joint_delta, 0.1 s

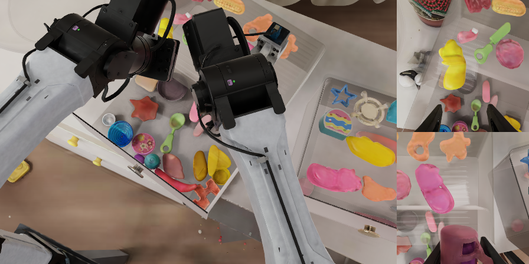R joints 43 132 141 -82 22 50, 410 38 188, 45 -10 -89, -19 -98 1, 42. L joints -7 96 85 -50 -6 -15, 417 215 185, 50 4 -86, 14 -99 3, 56. Camera 153 7 779, 27 13 -96, 43 -91 0

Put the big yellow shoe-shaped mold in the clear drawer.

R500500500500500500458 L519593621500466450499
